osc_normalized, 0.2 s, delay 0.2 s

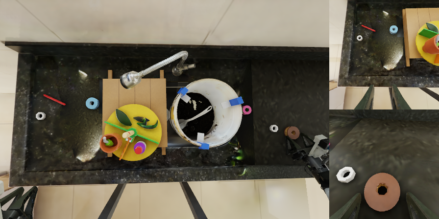R 390 -641 22, 85 14 -50, 16 -99 0, 75. L 288 310 261, 57 1 -82, 0 -100 -1, 30. Camera 459 -10 692, 8 -7 -99, -1 -100 6

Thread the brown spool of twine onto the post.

[0.023, 0.003, -0.010, 0.000, 0.000, 0.000, -0.62, 0.000, 0.000, 0.000, 0.000, 0.000, 0.000, 0.37]
